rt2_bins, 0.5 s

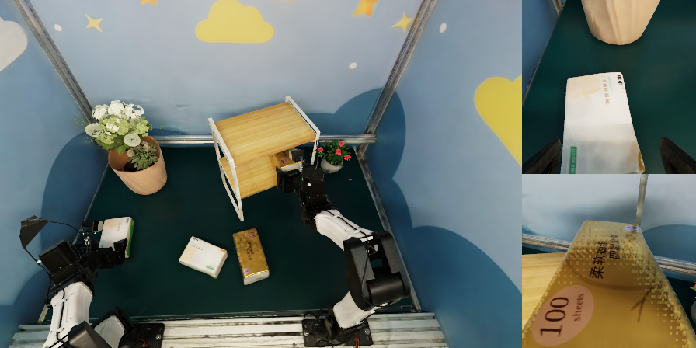R 475 -185 202, 93 27 -25, 29 -96 2, 75. L 255 405 87, 82 0 -57, 0 -100 1, 92. Camera -96 -52 893, 62 -4 -79, -3 -100 3

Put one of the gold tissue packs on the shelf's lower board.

0 131 129 123 127 129 128 10 128 128 128 128 128 128 0
